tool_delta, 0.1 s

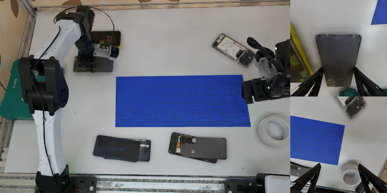R 316 727 293, -4 97 24, 99 0 16, 92. L -257 823 475, -1 100 -1, -2 -1 -100, 74. Camera 847, -6 93 37, 100 6 0

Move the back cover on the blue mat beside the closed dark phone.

R500500500500500500501 L501498492502501500496
